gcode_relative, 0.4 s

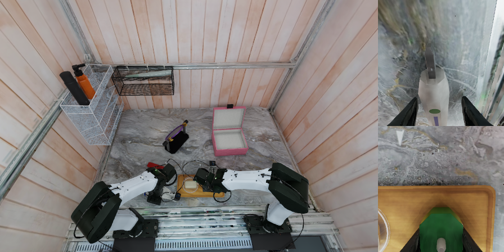R 188 -61 25, 35 -1 -94, -4 -100 0, 45. L 141 224 17, 2 17 -98, -98 20 1, 55. Camera -115 59 895, 63 -1 -78, -3 -100 -1

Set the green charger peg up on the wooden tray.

T1 G91 G1 X0.0 Y0.0 Z0.0 A0.0 B0.0 C0.0 S0.0
T2 G91 G1 X0.5 Y0.5 Z0.4 A0.0 B0.0 C0.0 S55.1
